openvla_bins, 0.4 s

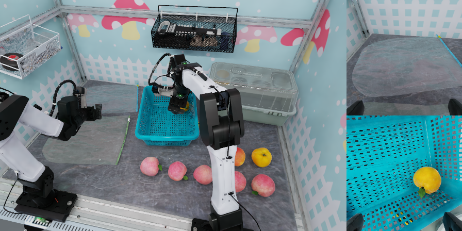R 17 -55 907, -13 35 93, 22 -90 37, 92. L -380 -44 955, 4 -42 91, 100 3 -2, 94. Camera 744, 0 -73 -69

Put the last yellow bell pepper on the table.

137 117 157 135 139 118 255 128 128 128 128 128 128 255
